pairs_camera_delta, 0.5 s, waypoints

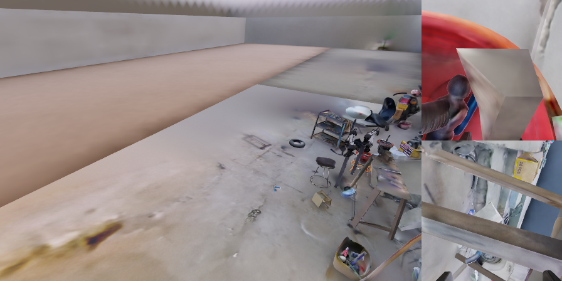R 2457 206 3515, 65 66 -36, 42 -72 -56, 69. L 2931 220 3947, 34 59 74, 92 -5 -38, 29. Camera 2513, 0 -87 -49

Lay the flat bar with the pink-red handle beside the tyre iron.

R: rotation rx=+0.1 ry=+0.1 rz=-0.1 grip=+1 | L: position x=+5 y=-5 z=+2 rotation rx=+0.7 ry=+0.2 rz=-1.7 grip=-28
